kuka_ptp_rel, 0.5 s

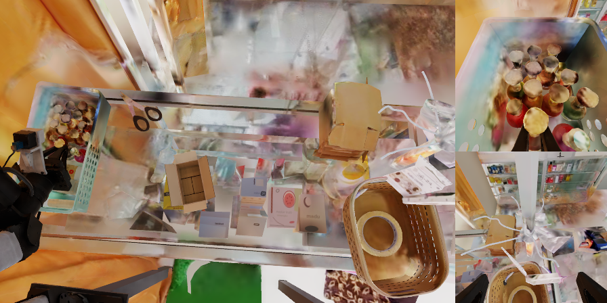R joints -19 50 65 -49 -15 -11, 270 -356 315, 85 -1 -53, 0 -100 1, 95. L joints 26 86 16 37 22 13, 329 404 50, 86 2 -51, 2 -100 -1, 14. Camera 164 7 739, 28 3 -96, 11 -99 0

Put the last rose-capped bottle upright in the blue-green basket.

L: PTP_REL {A1 0.09, A2 0.28, A3 -0.61, A4 1.41, A5 0.25, A6 0.04}
L: GRIP(27.2)
